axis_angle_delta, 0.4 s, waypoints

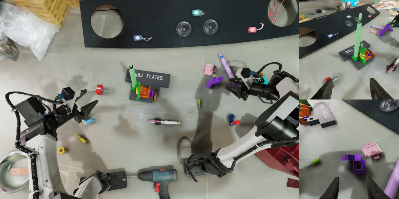R 341 -403 97, 56 64 -53, 75 -66 -1, 43. L 323 211 224, 58 -74 -34, -79 -62 0, 59. Camera 87 17 829, 30 -5 -95, -15 -99 0

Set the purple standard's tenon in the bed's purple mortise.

right position: 0.3 0.2 0.5; rotation: 0.62 -0.74 -0.26 2.8; gripper: 4.4
left position: 0.0 0.0 0.0; rotation: 0.54 -0.84 0.10 0.1; gripper: 6.0
